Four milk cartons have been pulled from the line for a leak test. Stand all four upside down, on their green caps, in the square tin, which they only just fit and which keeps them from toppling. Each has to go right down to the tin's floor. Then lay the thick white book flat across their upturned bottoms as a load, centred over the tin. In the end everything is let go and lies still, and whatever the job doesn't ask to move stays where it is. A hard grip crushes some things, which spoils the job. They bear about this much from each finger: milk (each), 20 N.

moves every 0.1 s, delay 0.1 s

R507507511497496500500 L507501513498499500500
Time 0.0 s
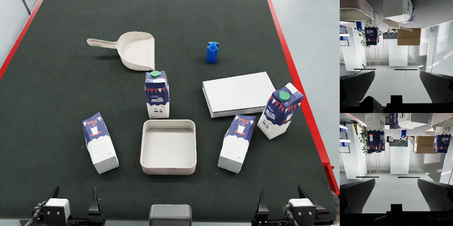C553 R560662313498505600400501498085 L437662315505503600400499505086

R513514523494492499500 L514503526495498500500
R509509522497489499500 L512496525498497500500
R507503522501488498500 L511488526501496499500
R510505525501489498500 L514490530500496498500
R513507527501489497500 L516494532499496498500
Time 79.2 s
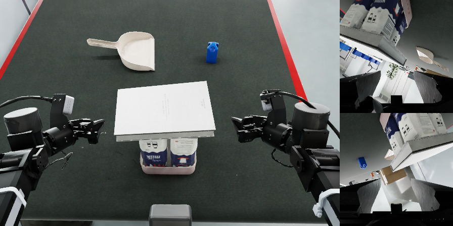C553 R540646353447543573416460463060 L446648354551544574415541535062

R506498496 L495493494
R506498496 L494493494
R506497496 L495492495
R503497497 L497494496
R501498498 L500495497
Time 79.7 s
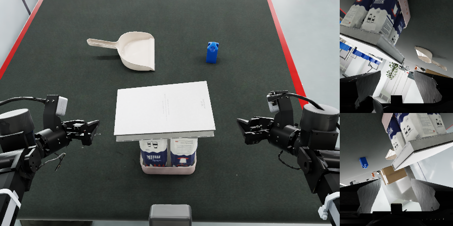C553 R542646351447543573416460463060 L444647353552544574416541535062

R499499499 L500495498
L500495498
L501495498
L501495498
L500497498
hold
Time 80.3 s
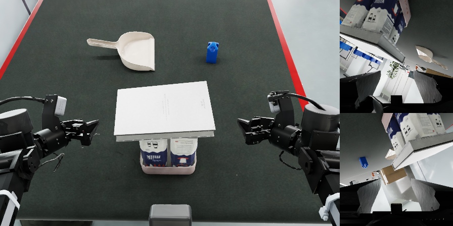C553 R542645351447543573416460463060 L444646352552543574416540536062

hold
hold
hold
hold
hold
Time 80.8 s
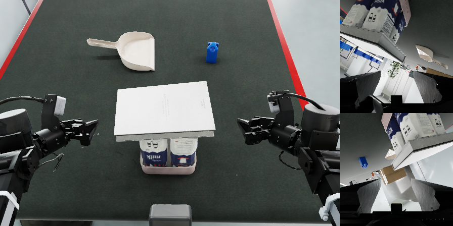C553 R542645351447543573417460462060 L444645352552543574416540536062

hold
hold
hold
hold
hold
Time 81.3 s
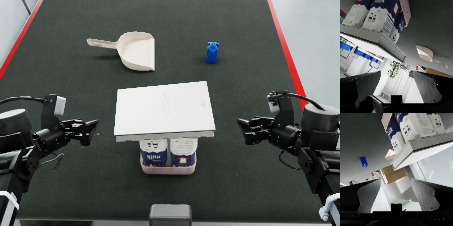C553 R542645351447543573417460462060 L444645352552543574416540536062

hold
hold
hold
hold
hold
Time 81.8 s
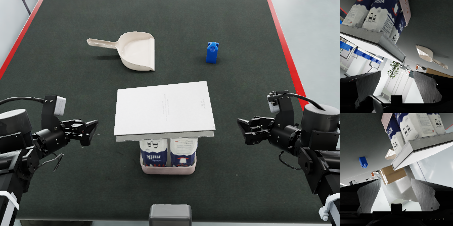C553 R542645351447543573417460462060 L444645352552543574416540536062

done
